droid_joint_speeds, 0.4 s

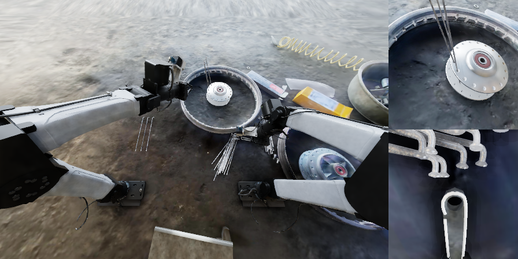R joints -3 90 47 -47 0 -80, 238 -320 15, -1 0 -100, 97 -23 -1, 11. L joints -31 101 70 2 9 -13, 432 18 184, 66 -57 -48, -51 -82 27, 23. Camera 50 -9 562, 41 0 -91, 1 -100 0

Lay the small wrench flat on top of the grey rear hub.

[-0.02, -1.12, -0.16, -0.06, 0.00, -0.01, 1.00, 0.00, 0.00, 0.00, 0.00, 0.00, 0.00, 0.75]
